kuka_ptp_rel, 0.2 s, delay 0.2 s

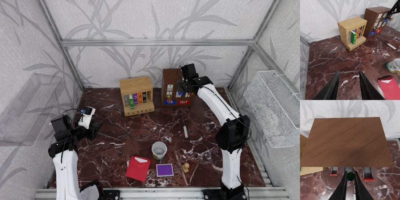R joints 21 121 122 -50 13 16, 535 -145 227, 67 1 -74, 0 -100 -2, 18. L joints 25 55 48 -35 42 30, 288 316 231, 78 -37 -50, -42 -91 1, 44. Camera -119 59 889, 64 0 -77, -1 -100 0

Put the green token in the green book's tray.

R: PTP_REL {A1 0.16, A2 -0.20, A3 -1.45, A4 1.17, A5 0.09, A6 0.11}
R: GRIP(0.0)
L: GRIP(44.7)
